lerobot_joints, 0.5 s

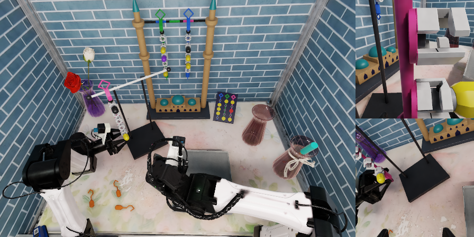R joints 72 82 67 -22 43 58, 231 31 267, 83 34 -45, 12 -89 -45, 50. L joints 12 117 43 74 74 -1, 411 227 148, 46 -89 0, -89 -46 1, 55. Camera -89 -39 847, 65 3 -76, 1 -100 -3
{"right_j1.pos": 71.8, "right_j2.pos": 82.0, "right_j3.pos": 66.9, "right_j4.pos": -22.3, "right_j5.pos": 42.9, "right_j6.pos": 57.6, "right_grip.pos": 54, "left_j1.pos": 12.2, "left_j2.pos": 117.0, "left_j3.pos": 43.1, "left_j4.pos": 74.0, "left_j5.pos": 74.4, "left_j6.pos": -0.9, "left_grip.pos": 59}

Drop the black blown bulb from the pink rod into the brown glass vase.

{"right_j1.pos": 68.3, "right_j2.pos": 90.2, "right_j3.pos": 71.7, "right_j4.pos": 3.9, "right_j5.pos": 39.3, "right_j6.pos": 48.6, "right_grip.pos": 55, "left_j1.pos": 12.2, "left_j2.pos": 118.0, "left_j3.pos": 43.7, "left_j4.pos": 74.0, "left_j5.pos": 73.4, "left_j6.pos": -0.7, "left_grip.pos": 48}
